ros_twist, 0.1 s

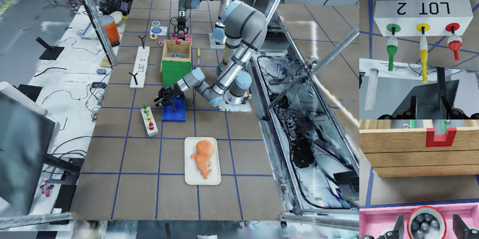R 427 -295 77, 3 59 -81, 100 -5 0, 62. L 576 578 224, 81 32 -49, -37 93 0, 33. Camera 455 1131 1014, -2 -48 -87, -100 -1 3

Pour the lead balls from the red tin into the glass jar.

right_twist: {linear: {x: -0.001, y: -0.002, z: -0.030}, angular: {x: 0.00, y: 0.00, z: 0.00}}
right_gripper: {position: 0.076}
left_twist: {linear: {x: 0.000, y: 0.000, z: 0.000}, angular: {x: 0.00, y: 0.00, z: 0.00}}
left_gripper: {position: 0.032}
